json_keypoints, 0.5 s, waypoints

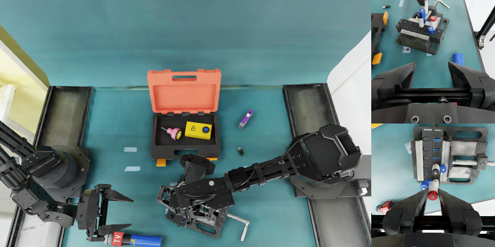R -129 5 151, 3 0 -100, -32 -95 -1, 16. L -149 177 128, 1 -85 -53, -100 0 -2, 60. Camera -202 -7 873, 42 1 -91, 0 -100 -2
{"right": {"points": [-133.1, 5.7, 271.2, -123.3, 22.3, 151.4, -134.9, -11.8, 151.2]}, "left": {"points": [-150.2, 279.3, 191.7, -189.0, 177.3, 127.7, -108.6, 177.6, 129.0]}}

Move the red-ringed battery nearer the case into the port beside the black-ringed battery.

{"right": {"points": [-135.9, 5.0, 264.5, -128.2, 12.6, 144.6, -134.6, -6.3, 144.6]}, "left": {"points": [-150.0, 279.3, 191.9, -189.8, 177.3, 128.0, -108.0, 177.5, 129.1]}}
